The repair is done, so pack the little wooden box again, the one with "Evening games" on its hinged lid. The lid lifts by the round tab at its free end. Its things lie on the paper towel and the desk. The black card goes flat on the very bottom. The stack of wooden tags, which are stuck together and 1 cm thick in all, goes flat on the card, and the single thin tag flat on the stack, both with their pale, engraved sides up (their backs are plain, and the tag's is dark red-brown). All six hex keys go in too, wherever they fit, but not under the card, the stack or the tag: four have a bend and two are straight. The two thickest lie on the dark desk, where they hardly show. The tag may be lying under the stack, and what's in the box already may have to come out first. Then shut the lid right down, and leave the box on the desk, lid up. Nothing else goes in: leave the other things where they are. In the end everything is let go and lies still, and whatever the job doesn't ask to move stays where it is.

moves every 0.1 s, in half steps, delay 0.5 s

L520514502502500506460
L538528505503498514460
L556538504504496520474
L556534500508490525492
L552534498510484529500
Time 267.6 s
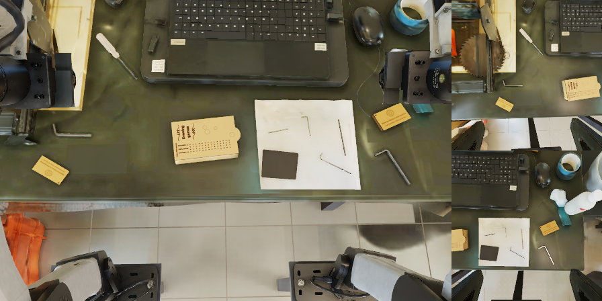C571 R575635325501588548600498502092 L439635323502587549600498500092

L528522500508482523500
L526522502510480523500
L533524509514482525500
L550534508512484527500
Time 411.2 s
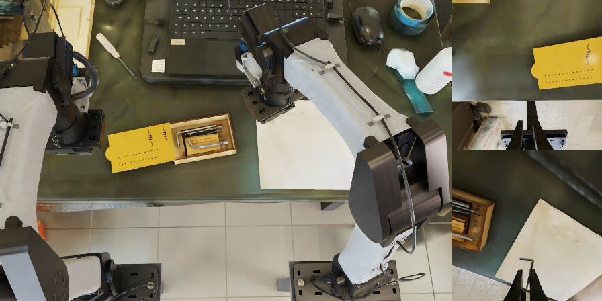C571 R527688333500600502585499553009 L443681312500600500600500502012

R436512495498466500492
R450522496498472500492
R460528497498474500492
R462524501500478502492
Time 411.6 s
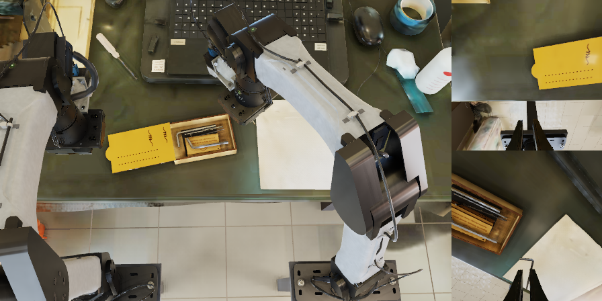C571 R516687332501600501575499567009 L443681312500600500600500502012

R470516502500482502492
R476516500500486500492
R478518500500488500492
R480522498500488500492
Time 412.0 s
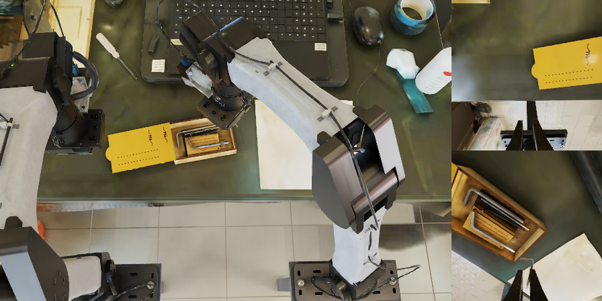C571 R508689330502600499564499577009 L443681312500600500600500502012

R482524497498488500492
R486528493496488498492
R489532491496488498492
R491528489496490498492
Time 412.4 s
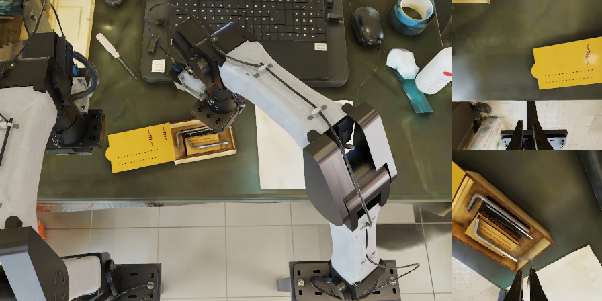C571 R505692331501600500560499580009 L443681312500600500600500502012

R493522489496490498492
R493516491496492498492
R491514491496492498492
R491514491496492498492
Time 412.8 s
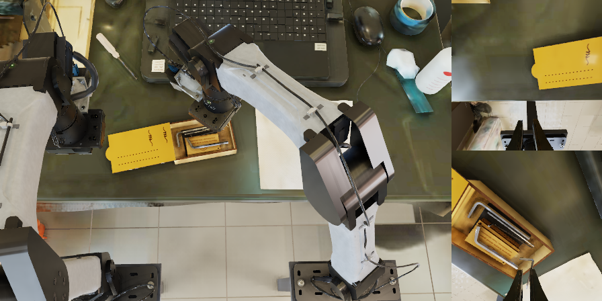C571 R503693332500600502559499581009 L443681312500600500600500502012

R491514491496492498492
R491514491496492498492
R492514493496492498492
R492510493496494498492
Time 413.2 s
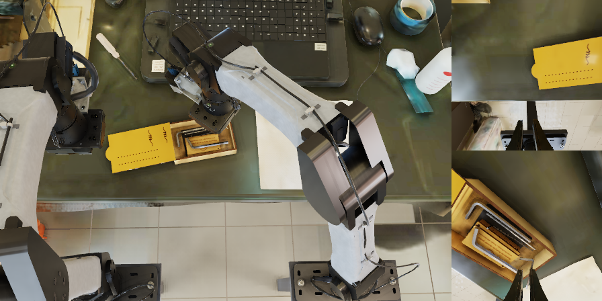C571 R503695331500600501558499582009 L443681312500600500600500502012

R496504498
R496500500
R496498500
R496498500
R496498500
R496498500
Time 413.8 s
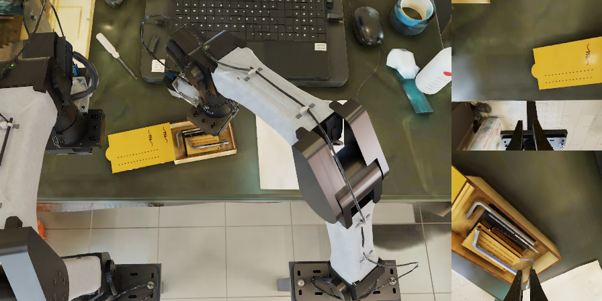C571 R502696331501600500556499583009 L443681312500600500600500502012

R496496502
R496494504
R496494504
R496494504
R496494504
R496494504
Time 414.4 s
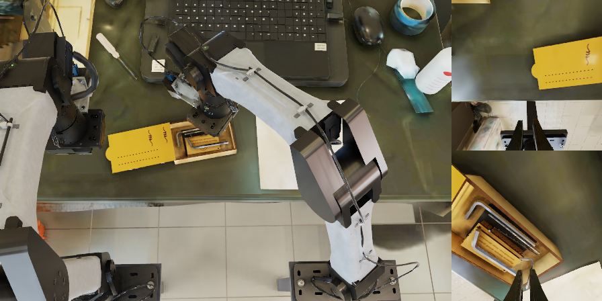C571 R502697331502600499555499583009 L443681312500600500600500502012

R496494504
R496494504
R496496502
R498496502
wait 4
R508508503
R516514503
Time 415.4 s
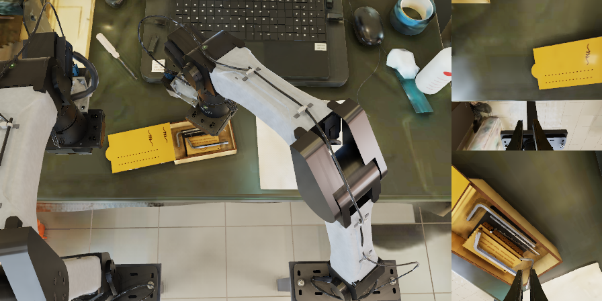C571 R502696331501600500555499583009 L443681312500600500600500502012

R518524501
R516532497
R516530497
R516528497
R514526497
R516526497
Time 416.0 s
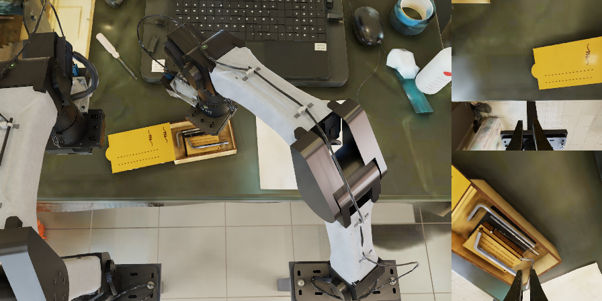C571 R502697331501600500554499584009 L443681312500600500600500502012

R516522497
R514518497
R514516497498502498514
R514516497498502498508
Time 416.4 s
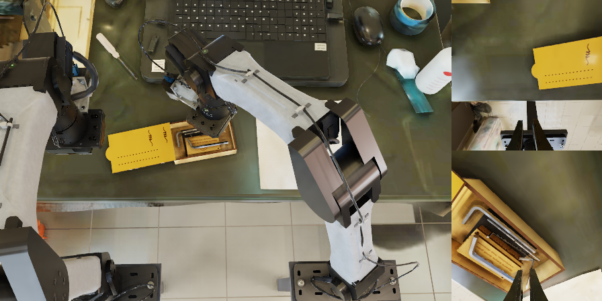C571 R502699331501600501554499584009 L443681312500600500600500502012

R514516497498502498505
R514516497
R514516497
R514510497
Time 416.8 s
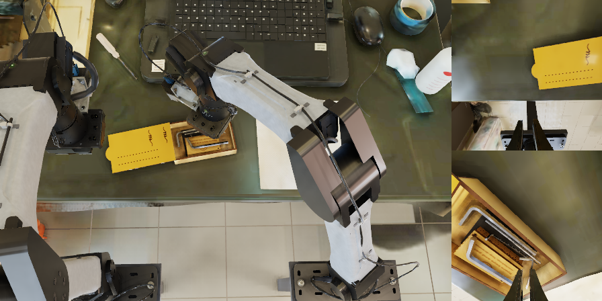C571 R502700331501600501554499584010 L443681312500600500600500502012

R512508501
R508486503502502502500 L500502502504498496500
R506464506508502507500 L502504504509496491500
R505448508509502509500 L504508502517490481534
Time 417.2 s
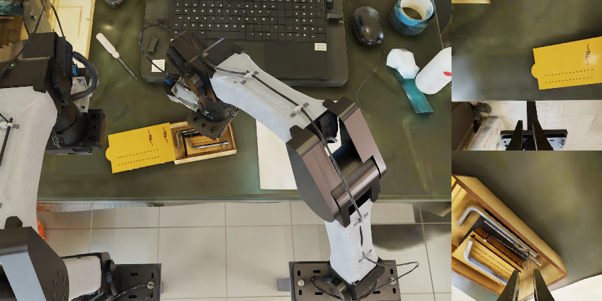C571 R502701331501600500553499585017 L443681312500600500600500502012

R503432508513502511500 L508510503524488474534
R523422510513508511500 L512508501526490468515
R543422509509514509500 L516508503529492464500
R568432507506526506540 L520510503527494464500
R582446504504532504540 L522508502527496466500
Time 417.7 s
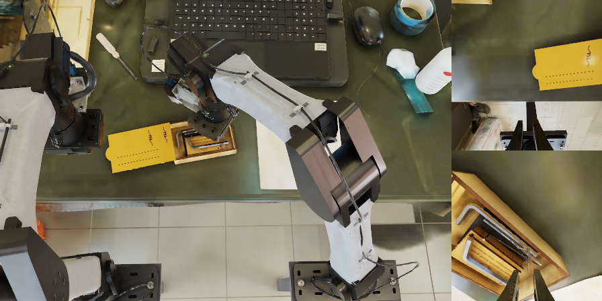C571 R502701330501600500553499585017 L443681313502600502600498504021

R578456498502532504540 L522506504522498470500
R583464494500538504536 L522504504522498470500
R585468494498542504525 L522504506524498468500
R577472492498540504507 L520504503522498472500
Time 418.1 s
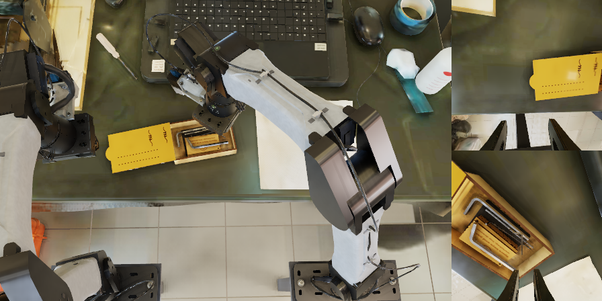C571 R506693332498600504556498583027 L442683314514597518598484512045

R575474494500540504500 L520502503522500470500
R579474490498542504500 L520502505524500468500
R573474489498538502500 L520502505522500472500
R575474492500540502500 L522500506522500470500
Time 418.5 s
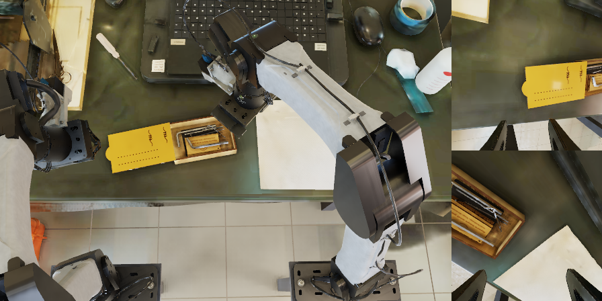C571 R519689333499600504568498573088 L443685314525592530594470513045

R577474490500542502500 L519500507524498470500
R573474489500540502500 L520502505522498472500
R577474490502540502500 L522508506518498473500
R579476490502542502500 L519512507514496473500
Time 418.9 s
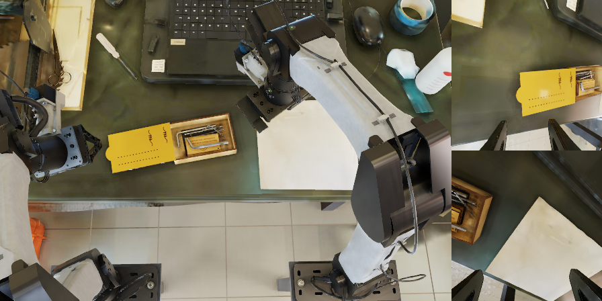C571 R532687333500600502581499558092 L443686315535584540589456514045

R573476487500538500500 L518514505510496475500
R567478489502536500500 L518528501504494476500
R557478490504532500500 L516536501500494480500
R555476492504532500500 L516540499495496482500
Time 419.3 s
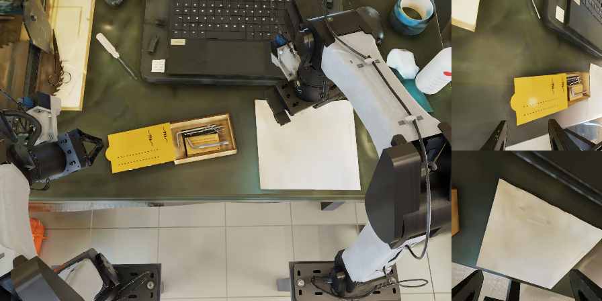C571 R544685334501600500591499542092 L444688316543575550583445511045

R547476489504528500500 L514534499495496486500
R539478493506524500500 L514528497497496488500
R531476494506520500500 L514524497497498488500
R527476494506518500500 L512524497497500490500
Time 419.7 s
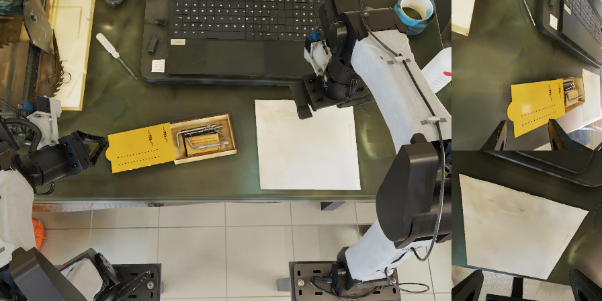C571 R555684334501600498597500525092 L445691318547569556578439510045

R522476496506516500500 L512524497497500490500
R522474498508516501500 L512522497499500490500
R522474498508516501500 L514520495499500490500
R522474498508516501500 L514520495497500492500
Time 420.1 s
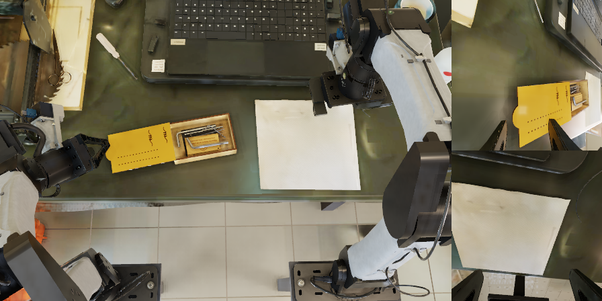C571 R562683333501600497599500514092 L445696318547568556576436513045

R516474499508512501500 L514514495499500492500
R510474499508510501500 L512510495499502492500
R506474500508508501500 L514508495499502492500
R506474500510508501500 L512506495499502492500
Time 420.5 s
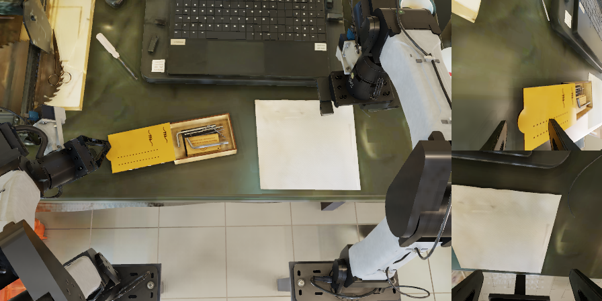C571 R565683333501600496600500509092 L445699319548568556575436514045

R506474500510508501500 L512506497498502494500
R506474500510508501500 L512506497498502494500
R506474500508508501500 L512506497498502494500
R506474500508508501500 L512506497498502494500
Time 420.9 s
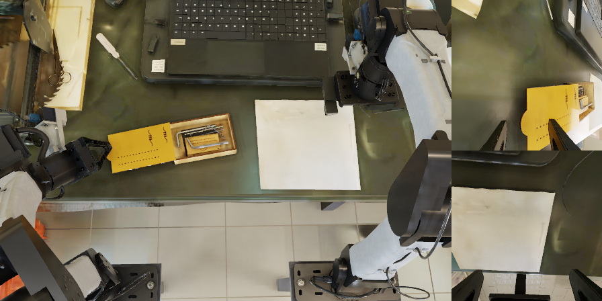C571 R567683332501600495600500506092 L445701319548568556575435515045

R504478502508506501500 L512506497500502494500
R502482502506504500500 L512504497500504494500
R502482502506504500500 L510502497
R502482502506504500500 L508500499
R502482502506504500500 L508498499
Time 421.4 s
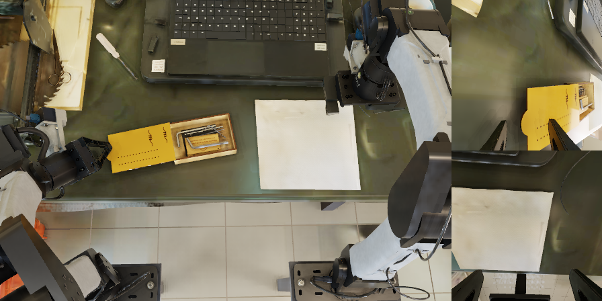C571 R568683332501600496600500505092 L445701318548568556574435515045

R502482502506504500500 L506498498
R502484502506504500500 L506498498
R502488502 L506498498
R500494500 L506498498
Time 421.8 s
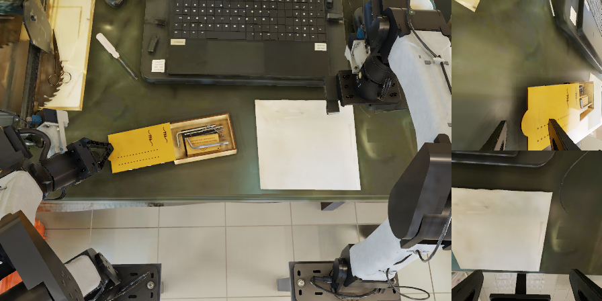C571 R568682332501600497600500505092 L446702318549567556573434516045

L506498498
L506498498
L506500498
L504500498
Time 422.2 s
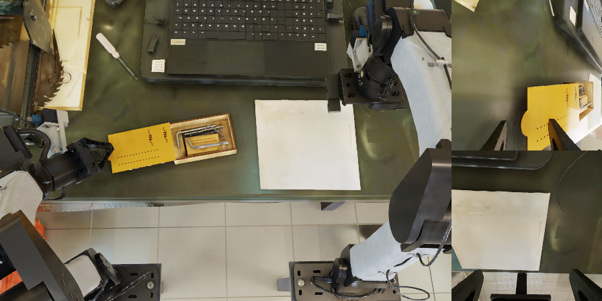C571 R568680332501600499600499504092 L446701318549567556573434515045

hold
hold
hold
hold
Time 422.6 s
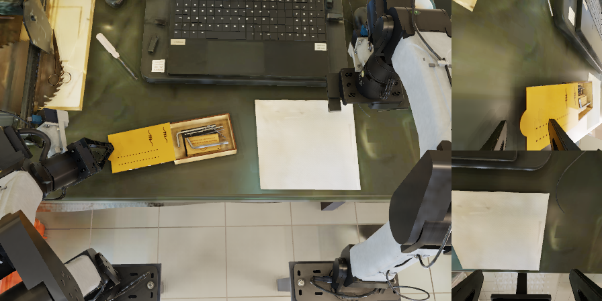C571 R568680332501600499600499503092 L446701318550566556573433515045

R506500498 L510506497498500500500
R510498495 L518512497498498500500
R523496486 L520510500
R532494476 L514504503500494500500
R543494465 L510496507502492502500
R547498455496494500500 L509494509502492504500
R550504450494492500500 L504494506500492504500
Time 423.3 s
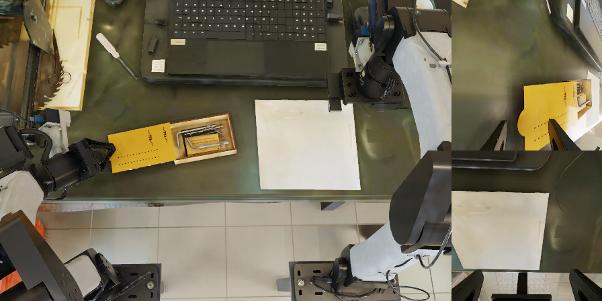C571 R569680332500600499600500502092 L448702318551566555573433513045

R550506450492490501500 L498496506500492502500
R546508453492488501500 L492488505500494506500
R539508457492488501500 L491480507499494508500
R525512464492486501500 L489458511503494516500
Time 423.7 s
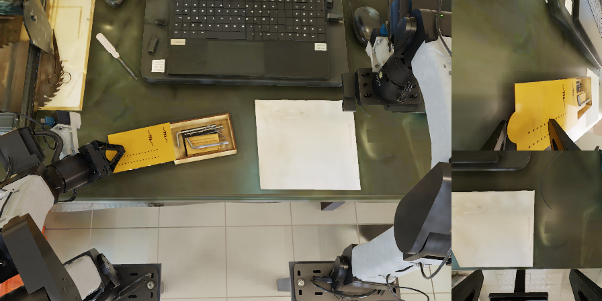C571 R575676330501600503600499498092 L452703318552565555572432513045

R516514471492488501500 L484438521506494523500
R503518480492488501500 L488416531510492531500
R499518484492490503500 L491404533509492537500
R495520486492492503500 L504402532507490541500
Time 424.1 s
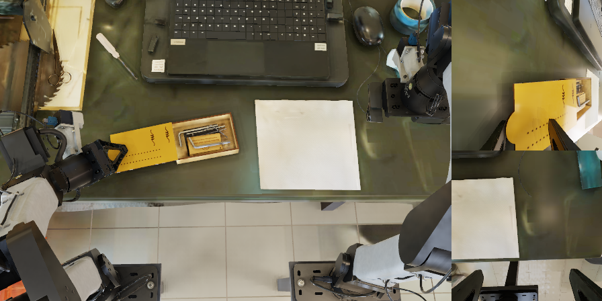C571 R584674324501600503600499497092 L453703317551566554572432515045

R495520486492494503500 L508404533507486545500
R495520486492494501500 L496430530507482535500
R495518488492494501500 L500438530505478535489
R495520488492494501500 L510438529503478538489
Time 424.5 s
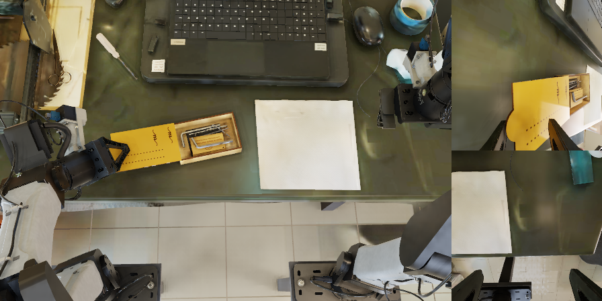C571 R588673322501600503600499499092 L455696317546572552578439514045

R495518488492494501500 L531434536505482544487
R495518488492494501500 L533438545504478548492
R495518488492494501500 L535450545506476549494
R495518488492494501500 L537450547510474549500
